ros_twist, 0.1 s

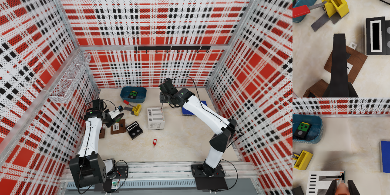R 392 -48 288, 72 7 -69, 6 -100 -4, 14. L 291 302 175, 47 -25 -85, -77 -59 -26, 15. Camera -138 87 896, 65 -1 -76, -1 -100 0

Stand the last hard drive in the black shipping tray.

right_twist: {linear: {x: 0.000, y: 0.000, z: 0.000}, angular: {x: 0.00, y: 0.00, z: 0.00}}
right_gripper: {position: 0.000}
left_twist: {linear: {x: 0.038, y: 0.171, z: 0.044}, angular: {x: 1.08, y: 0.56, z: -0.22}}
left_gripper: {position: 0.000}
